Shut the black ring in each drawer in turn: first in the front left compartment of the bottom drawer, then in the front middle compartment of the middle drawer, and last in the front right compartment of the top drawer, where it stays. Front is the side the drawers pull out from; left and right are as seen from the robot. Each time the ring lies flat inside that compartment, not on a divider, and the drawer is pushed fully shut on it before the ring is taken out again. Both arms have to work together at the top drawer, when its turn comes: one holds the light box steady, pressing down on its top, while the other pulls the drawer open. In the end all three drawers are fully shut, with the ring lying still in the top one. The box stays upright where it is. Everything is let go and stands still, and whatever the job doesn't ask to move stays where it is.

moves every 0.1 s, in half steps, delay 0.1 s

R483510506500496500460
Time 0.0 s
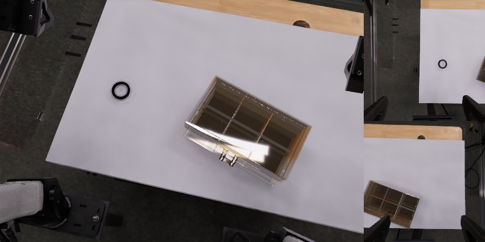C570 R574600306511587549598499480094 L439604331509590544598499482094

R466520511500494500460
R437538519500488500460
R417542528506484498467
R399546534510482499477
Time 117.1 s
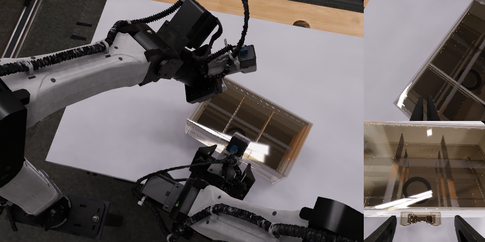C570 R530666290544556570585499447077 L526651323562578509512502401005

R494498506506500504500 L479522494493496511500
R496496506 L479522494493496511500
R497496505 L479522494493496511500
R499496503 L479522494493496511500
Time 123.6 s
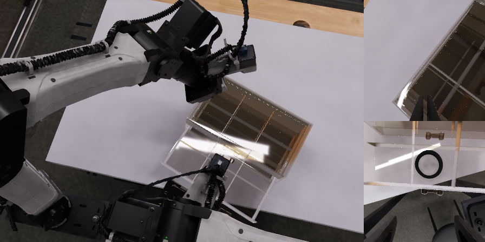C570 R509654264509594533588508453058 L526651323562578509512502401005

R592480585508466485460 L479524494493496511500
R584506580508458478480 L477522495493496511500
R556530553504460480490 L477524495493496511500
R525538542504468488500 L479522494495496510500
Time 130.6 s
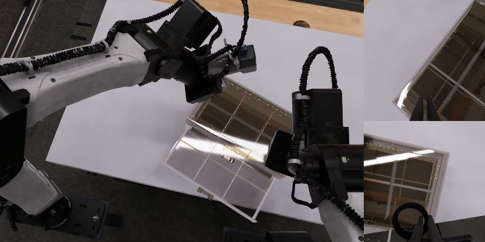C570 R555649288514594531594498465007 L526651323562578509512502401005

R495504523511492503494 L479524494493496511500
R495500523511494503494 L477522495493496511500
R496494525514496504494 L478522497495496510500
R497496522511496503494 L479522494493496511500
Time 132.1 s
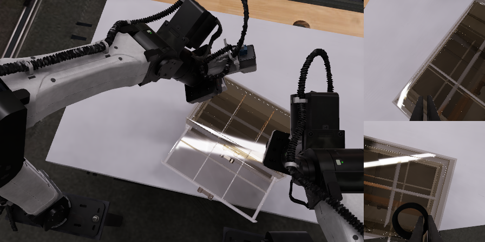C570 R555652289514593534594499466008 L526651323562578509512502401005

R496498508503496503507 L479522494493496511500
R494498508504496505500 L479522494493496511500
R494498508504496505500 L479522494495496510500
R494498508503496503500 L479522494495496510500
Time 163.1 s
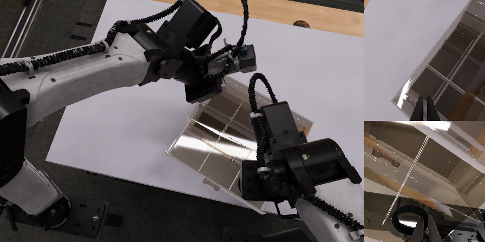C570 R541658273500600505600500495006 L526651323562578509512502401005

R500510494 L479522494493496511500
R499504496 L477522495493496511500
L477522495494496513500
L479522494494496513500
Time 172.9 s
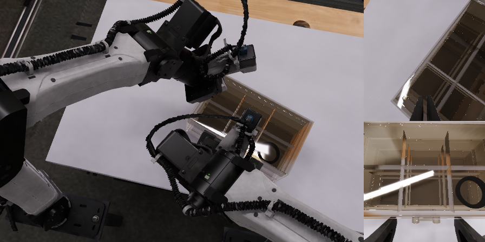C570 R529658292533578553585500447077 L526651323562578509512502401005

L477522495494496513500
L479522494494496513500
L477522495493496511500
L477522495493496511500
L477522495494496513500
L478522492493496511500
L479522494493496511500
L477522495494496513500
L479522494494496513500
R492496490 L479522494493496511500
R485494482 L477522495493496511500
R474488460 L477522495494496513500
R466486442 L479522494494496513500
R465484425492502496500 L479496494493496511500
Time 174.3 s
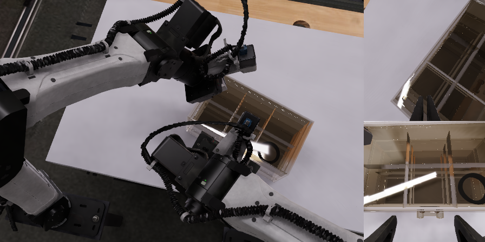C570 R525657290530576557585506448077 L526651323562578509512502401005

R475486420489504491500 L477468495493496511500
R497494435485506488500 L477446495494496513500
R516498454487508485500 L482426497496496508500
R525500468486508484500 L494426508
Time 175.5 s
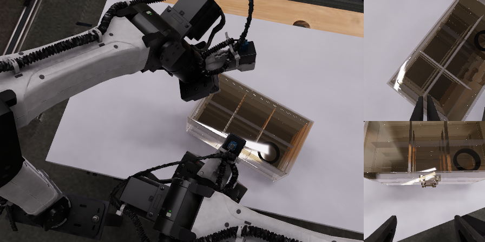C570 R521654280533578554584502446077 L522645320554584503513495401005

R503500497 L508476512509500491500
L507488508504500494500
L504496507
L501500504
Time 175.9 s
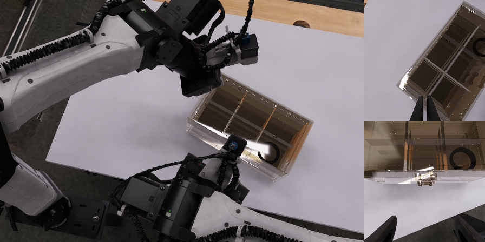C570 R522655280534578552584500445077 L523642321557582507513499401005

hold
hold
hold
hold
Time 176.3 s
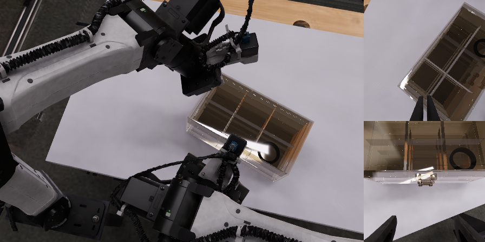C570 R522655280534578552584500445077 L523642322557582507513499401005

hold
hold
L501502497500500500540
L501502497500500500540
L501502497500500500540
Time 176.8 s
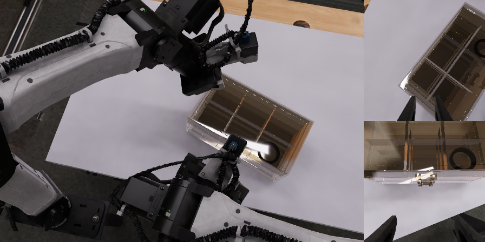C570 R522655280534578552584500445077 L523642322557582507514499401044

L501502497500500500533
L501502497498500501523
L499502498498500501507
L499502498
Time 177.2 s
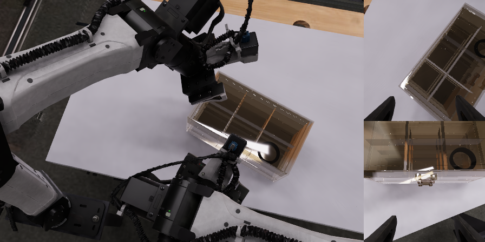C570 R522655280534578552584500445077 L523642322557581507514499401077

hold
hold
hold
hold
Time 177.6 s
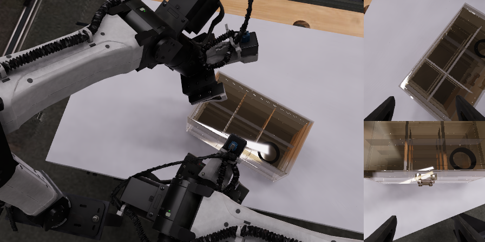C570 R522655280534578552584500445077 L523642322557581507514499401077

hold
hold
hold
hold
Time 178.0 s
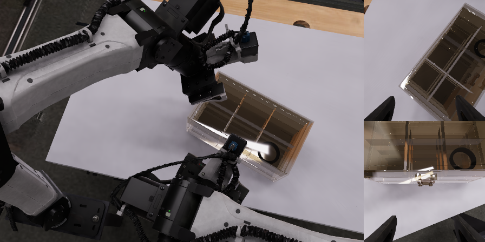C570 R522655280534578552584500445077 L523642322558581507514499401077

hold
hold
L499504498
L499504496
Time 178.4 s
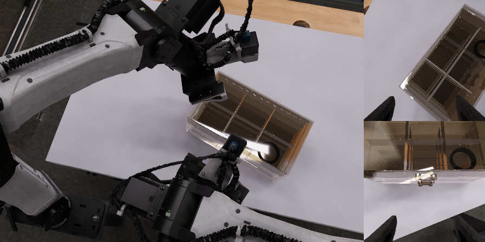C570 R522655280534578552584500445077 L523642322558581507513499401077

L499504496
L499504496
L499504498
L499504498
L499504498
L499504498
L499504498
L497504499
L497504499
L497504499
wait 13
done
